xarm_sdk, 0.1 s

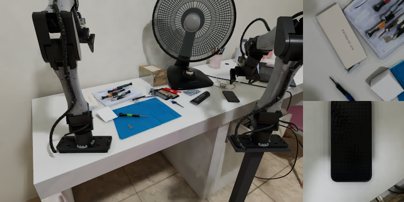R 341 -394 126, 45 -4 -89, -9 -100 0, 92. L 273 388 315, 45 1 -89, 0 -100 -2, 93. Camera -557 98 514, 88 -2 -48, -2 -100 1
right.set_servo_cartesian([341.5, -393.9, 126.4, 179.9, -26.7, -5.1])
right.set_gripper_position(837)
left.set_servo_cartesian([272.8, 388.5, 315.1, -178.9, -27.1, -0.7])
left.set_gripper_position(850)

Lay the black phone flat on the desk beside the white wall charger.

right.set_servo_cartesian([345.3, -392.0, 141.2, 180.0, -29.2, -5.0])
right.set_gripper_position(847)
left.set_servo_cartesian([272.8, 388.5, 315.2, -178.9, -27.1, -0.7])
